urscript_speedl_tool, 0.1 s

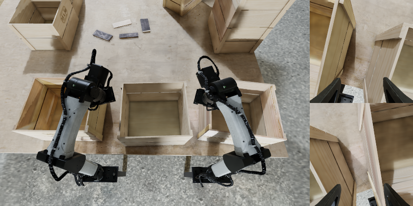R 243 678 314, 16 95 27, 95 -7 -31, 66. L -236 666 323, -7 94 32, 96 -2 28, 65. Camera 952, 0 91 41, 100 0 0

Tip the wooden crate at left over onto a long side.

speedl(in_tool([0.031, -0.085, 0.026, 0.10, -0.01, -0.36]), a=5) # right
rq_move(76) # right
speedl(in_tool([0.005, 0.096, 0.026, -0.12, -0.03, 0.31]), a=5) # left
rq_move(77) # left
